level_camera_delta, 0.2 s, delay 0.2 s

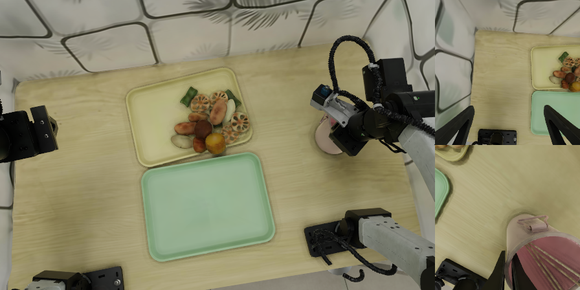R 267 684 222, -18 97 15, 69 1 73, 9. L -321 494 166, -11 88 45, 97 0 23, 94. Camera 792, 0 96 28, 100 0 0

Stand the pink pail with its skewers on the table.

R503504500501500500523 L500500500
